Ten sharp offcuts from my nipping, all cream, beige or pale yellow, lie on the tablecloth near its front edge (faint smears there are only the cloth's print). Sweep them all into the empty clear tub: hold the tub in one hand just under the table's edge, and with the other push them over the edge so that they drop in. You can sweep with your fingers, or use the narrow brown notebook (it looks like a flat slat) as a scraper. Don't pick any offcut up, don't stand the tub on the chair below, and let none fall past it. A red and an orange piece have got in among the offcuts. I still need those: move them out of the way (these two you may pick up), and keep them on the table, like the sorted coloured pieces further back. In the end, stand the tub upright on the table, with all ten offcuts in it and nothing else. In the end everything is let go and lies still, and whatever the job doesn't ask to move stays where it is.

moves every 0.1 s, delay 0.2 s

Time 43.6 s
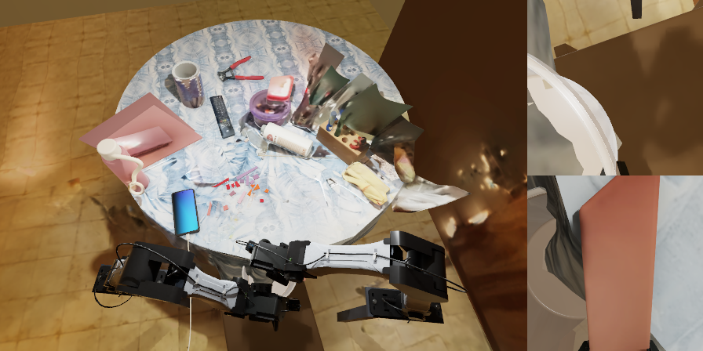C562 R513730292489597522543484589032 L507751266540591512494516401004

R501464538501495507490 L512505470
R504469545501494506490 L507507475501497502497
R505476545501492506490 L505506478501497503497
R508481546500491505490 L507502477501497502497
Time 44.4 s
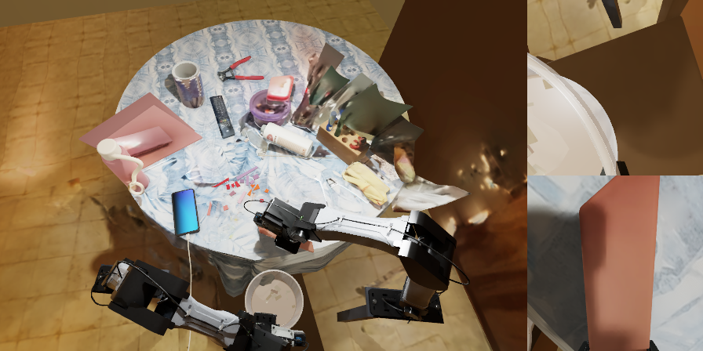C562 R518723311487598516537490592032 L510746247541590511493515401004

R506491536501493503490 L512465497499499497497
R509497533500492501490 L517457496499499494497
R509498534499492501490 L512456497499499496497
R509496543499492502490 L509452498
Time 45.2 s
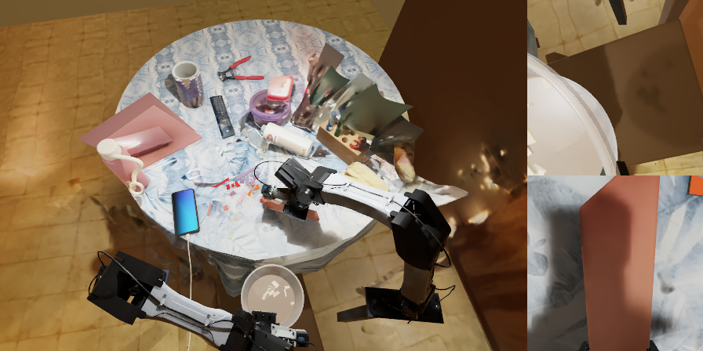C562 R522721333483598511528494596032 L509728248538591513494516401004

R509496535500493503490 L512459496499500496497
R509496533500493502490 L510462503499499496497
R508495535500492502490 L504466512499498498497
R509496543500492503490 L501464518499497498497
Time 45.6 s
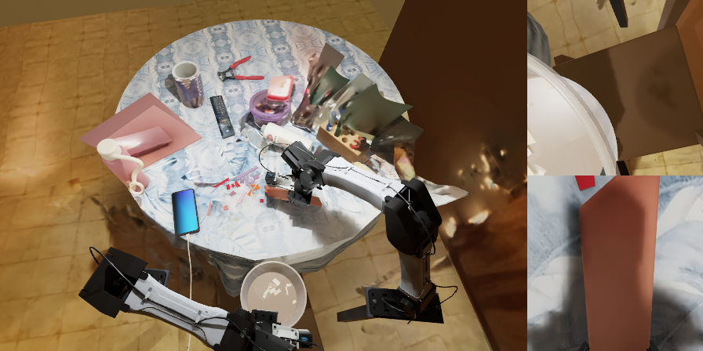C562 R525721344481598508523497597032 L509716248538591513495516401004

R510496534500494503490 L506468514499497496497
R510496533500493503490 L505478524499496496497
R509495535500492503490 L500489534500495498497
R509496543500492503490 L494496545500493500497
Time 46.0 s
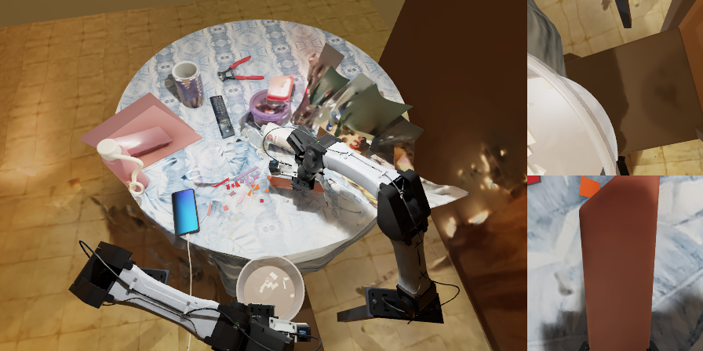C562 R528722355480598504518499598032 L508708251539591514497516401004

R510497533500494503490 L493501534500496501497
R508502525501495503490 L492503532500497502497
R505504519501495503490 L491504534500497502497
R504508519500496502490 L489504543500495502497
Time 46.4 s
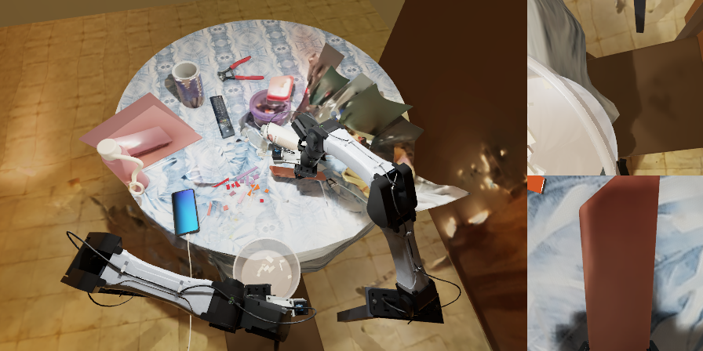C562 R530722366479598501513501599032 L506706262540590517505516401004

R506506515 L492503532500497501497
R507509511 L491503530499498501497
R505509508 L490504533499497502497
R504512508 L488505542499496502497
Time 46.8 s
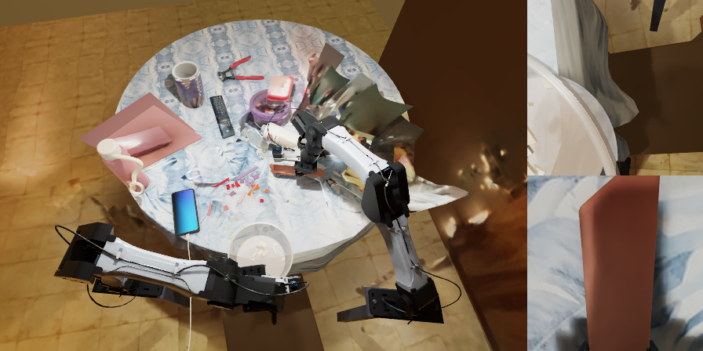C562 R531725370479598500509502600032 L504706274539590520511516402004

R505511506 L492504530499497502497
R507513503 L491504529499498502497
R508513502 L490505531499498502497
R508515501 L487505541499496502497
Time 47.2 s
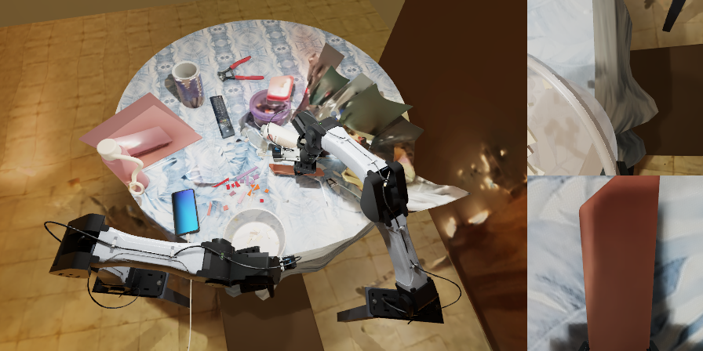C562 R530727371478597501508501600032 L501706285538590522518516403004

R509514500 L491504529
R509511500 L493510523499499501497
R508508500 L494516518
R508506501 L492519519498499502497
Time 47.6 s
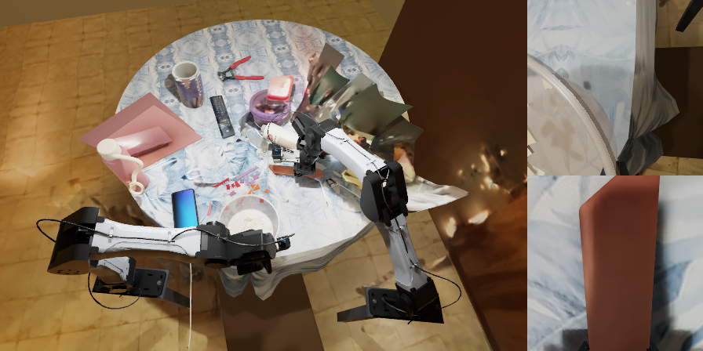C562 R530729372478597501508501600032 L498707296536590525524517404004

R508506501 L493520513498500503497
R508506500 L497519506
R507505500 L498520502498502503497
R503501500 L497520501498502503497
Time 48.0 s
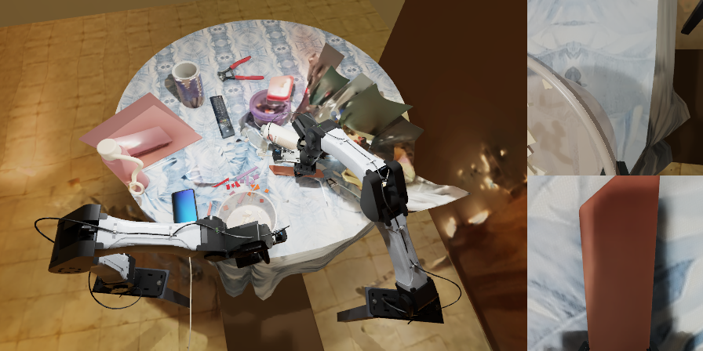C562 R531730372478597501508501600032 L496710301537589525526516405004

L497521502498501504497
L496522502498501504497
L497522502498501504497
L496524502498501505497
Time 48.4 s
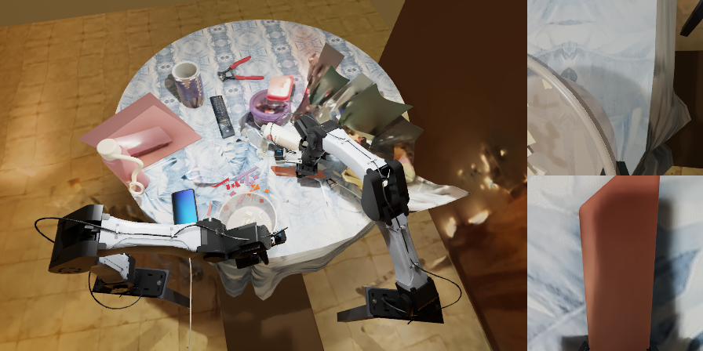C562 R532731372477597500509502600032 L497712301538589525525516405004

L496522502498501506497
L496520502498501506497
L497517502498501505497
L497516502498501505497
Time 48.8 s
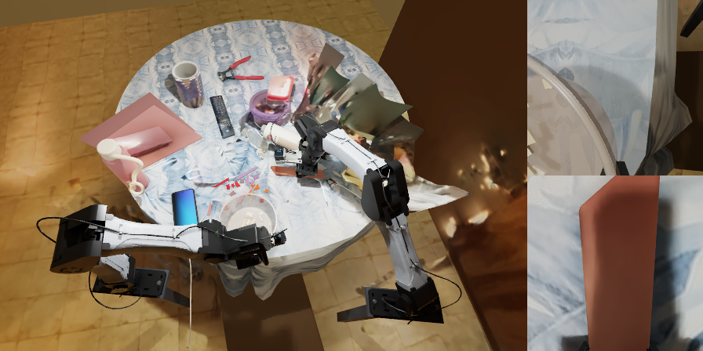C562 R532731372477597500509502600032 L497715301539589525525516405004

L497515502498501505497
L496516502498501505497
L497512502499501504497
L498506501
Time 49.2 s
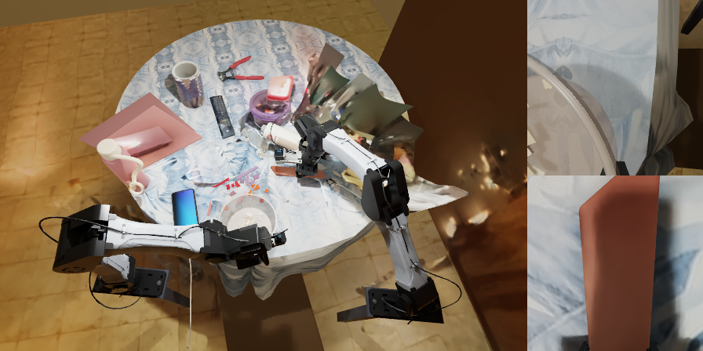C562 R532731372477597500509502600032 L497716301538589525525516405004

L499503500
hold
hold
hold
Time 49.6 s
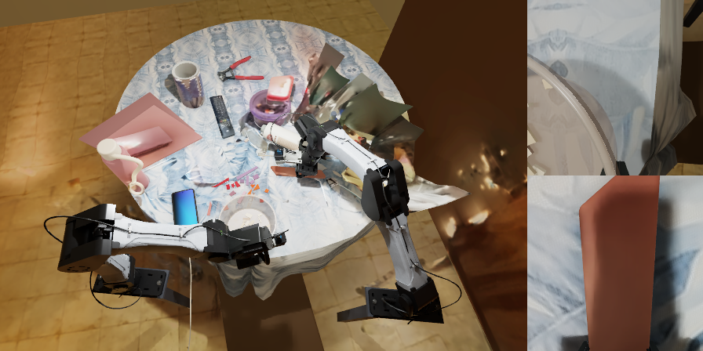C562 R532731372477597500509502600032 L496719301535591524524516404004

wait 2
R500499500501500500521 L500501500500500500514
R500499500501500500521 L500501500500500500507
R501499500500500500518 L500501500500500500536
L500501500500500500529
L500501500500500500515
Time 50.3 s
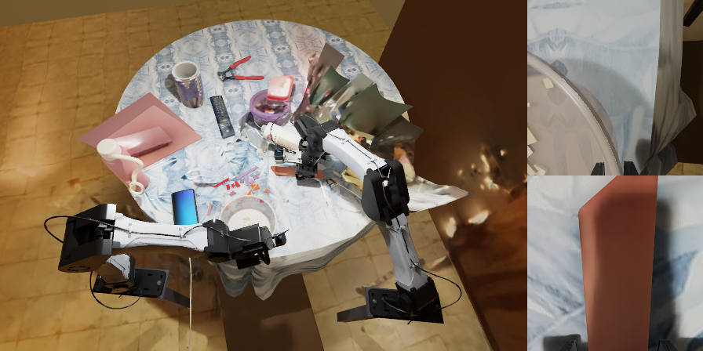C562 R532731372477597500509502600051 L496719301535591524523516404020

hold
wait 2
R501488500 L499489499
R501476500 L498477499
R503457499 L497456498
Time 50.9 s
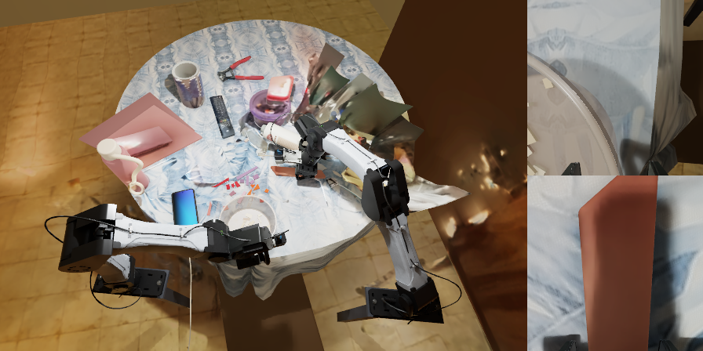C562 R532731371477597500508502600051 L496719301535591524523516404042

R504442502505500503500 L504433499501500494500
R511433498506500503500 L504420504500493487500
R514428497508500504500 L497422508499486484500
R511441499507500504500 L491436510498483485500
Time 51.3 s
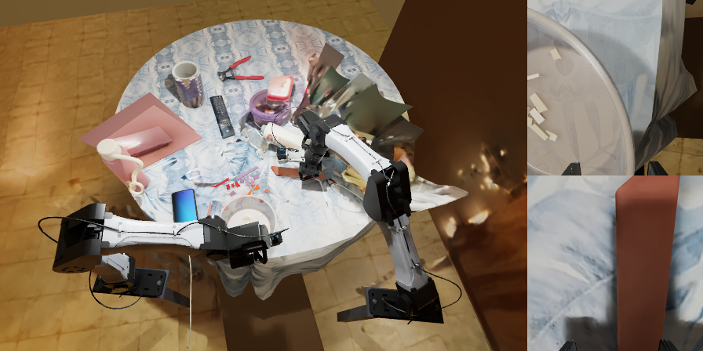C562 R535723367480598494509508599051 L490712300527594522522517404042

R507459500506499503500 L491447510498484486500
R503476501504499502500 L493455508499486488500
R502484500 L495461507499488490500
R501485501503500502500 L498465506500490491500
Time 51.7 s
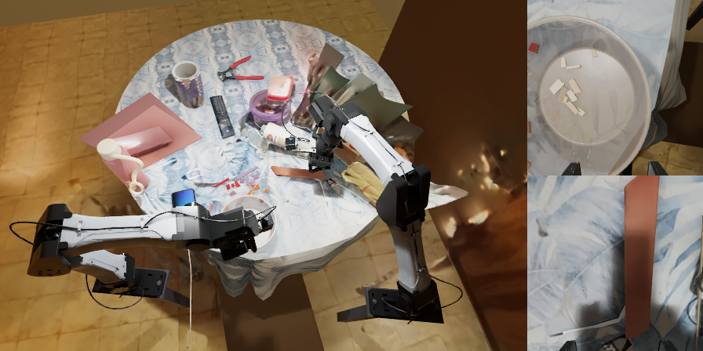C562 R539706365478598499509503600051 L486697303532591525536512408042

R500485503503500502500 L499467506500492491500
R500486502503500502500 L498469505501493492500
R499489503503500502500 L498469505501493492500
R499489504503500502500 L499469505501494492500
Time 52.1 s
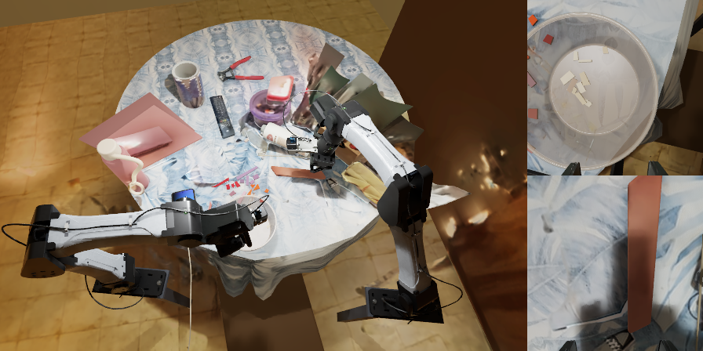C562 R540705365478598498509503600051 L484693304532591525543510410042

R499489503503500502500 L499469505501494491500
R499489503503500502500 L499470505501494492500
R498490502 L499471504501494492500
R498492502 L501474503501496493500
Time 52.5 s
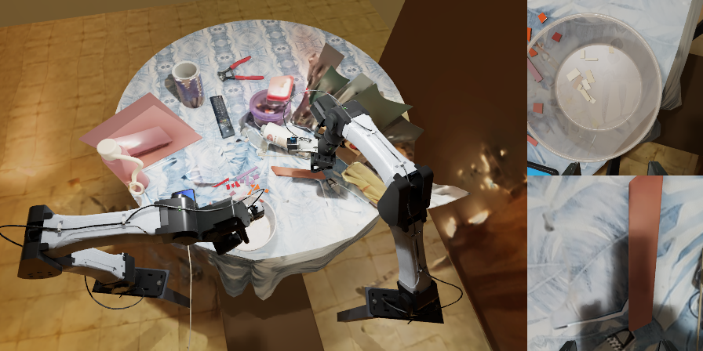C562 R540705364478598498509504600051 L482690305533591526547508412042

R498496502 L501476503502497493500
R498499502 L502477502502497493500
L502478502502497493500
L502478502502497494500
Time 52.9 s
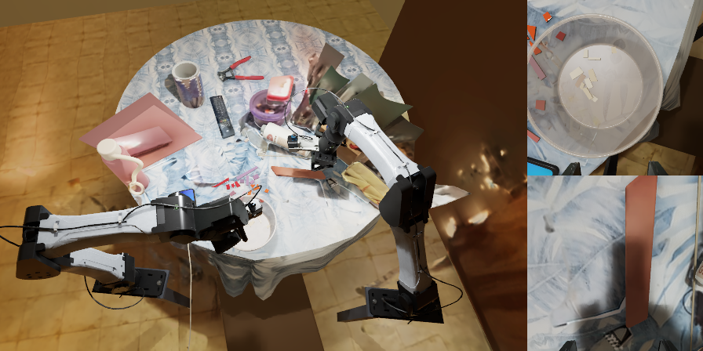C562 R540702365477597500509502600051 L482688305533591526549507413042

L502479502502498494500
L502482502502498495500
L501489501501499497500
L500496500
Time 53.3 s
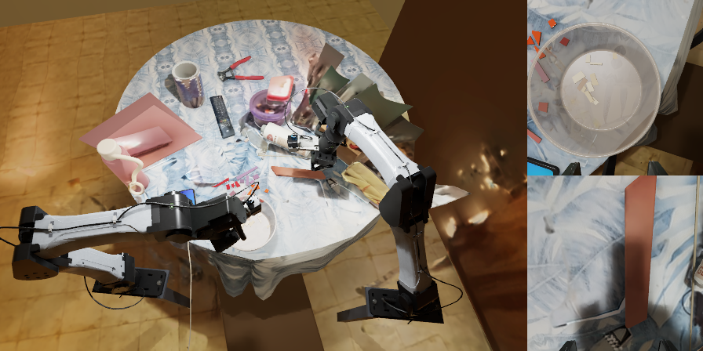C562 R540702365477597500509502600051 L482685305536589528551506414042

hold
hold
hold
hold
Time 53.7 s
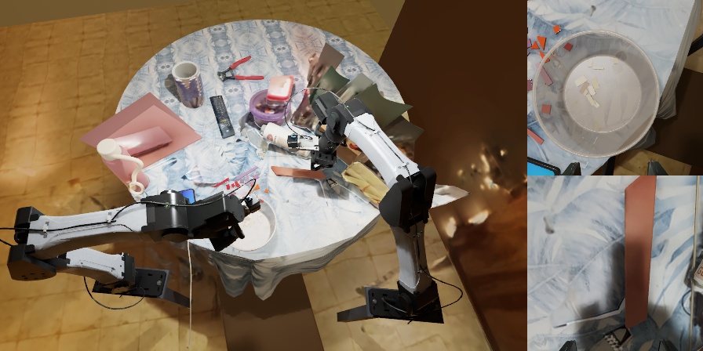C562 R540702365477597500509502600051 L482683306537588529552506415042

hold
hold
hold
hold
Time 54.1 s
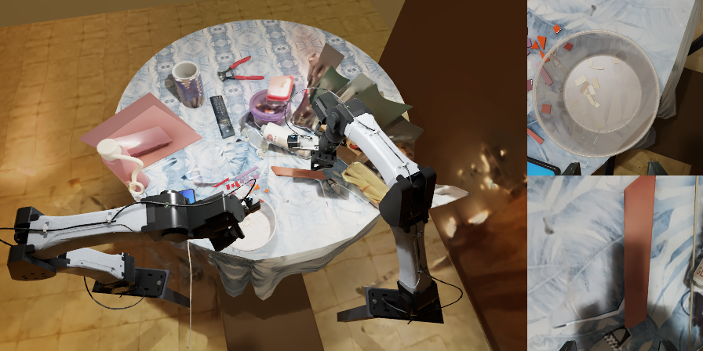C562 R540702365477597501509501600051 L482683306537588529552506415042

hold
hold
hold
hold
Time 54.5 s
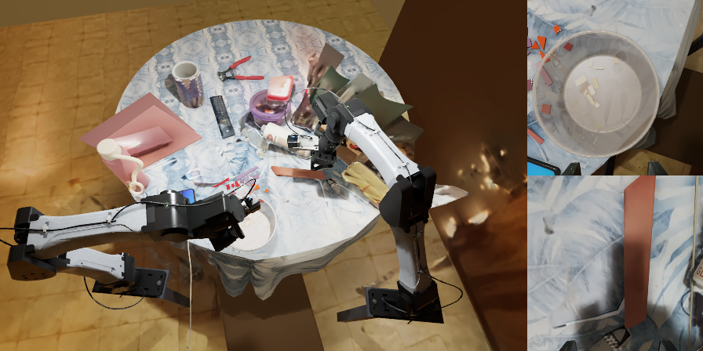C562 R540702365477597501509501600051 L482683306537588529552506415042

hold
hold
hold
hold
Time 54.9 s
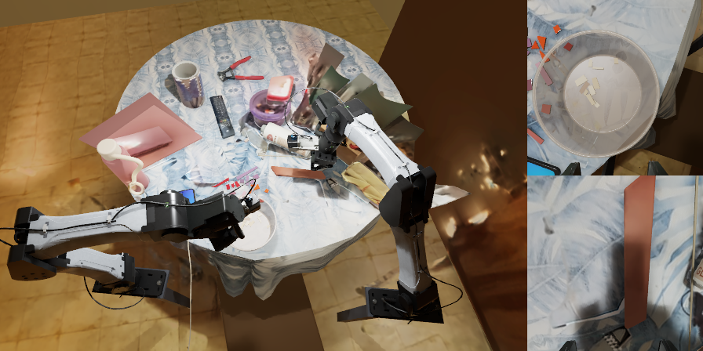C562 R540702365477597501509501600051 L482683306537588529552506415042

done
